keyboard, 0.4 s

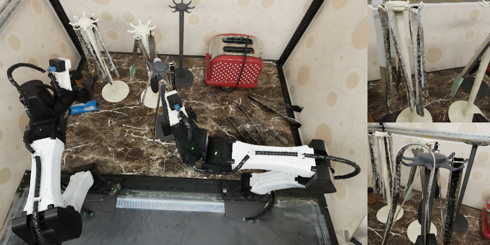R -32 516 350, -35 6 94, 93 -7 35, 3. L -332 540 472, 29 14 95, 96 -1 -29, 73. Camera 862, 2 88 48, 100 -2 0

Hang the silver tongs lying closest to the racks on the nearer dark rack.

R> a4 r1 w4 i1 e1 x3 L> x1
